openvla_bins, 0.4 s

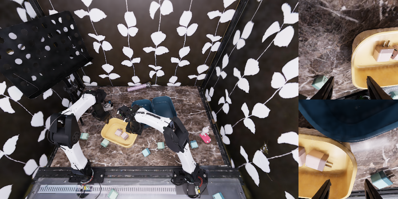R -94 226 834, -8 67 74, 96 24 -12, 54. L -316 151 878, 3 72 69, 90 28 -33, 56. Camera 875, 0 -64 -77

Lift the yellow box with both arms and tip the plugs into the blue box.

132 129 129 126 134 135 151 132 127 132 123 128 129 152
